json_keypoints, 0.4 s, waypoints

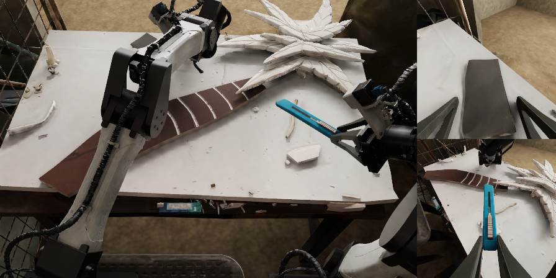R 268 -247 127, 51 62 -59, 76 -64 -1, 23. L 597 127 14, 52 61 -59, 76 -66 -1, 93. Camera -117 4 692, 54 0 -84, 2 -100 2
{"right": {"points": [206.0, -321.1, 197.6, 251.1, -232.6, 126.9, 284.1, -260.4, 126.3]}, "left": {"points": [534.6, 53.7, 84.9, 640.0, 90.1, 12.9, 554.4, 164.5, 14.4]}}

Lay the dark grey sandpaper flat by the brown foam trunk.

{"right": {"points": [205.9, -320.9, 197.5, 259.9, -240.0, 126.6, 275.2, -252.9, 126.4]}, "left": {"points": [534.3, 56.7, 76.0, 640.0, 95.1, 5.2, 553.0, 168.7, 7.1]}}
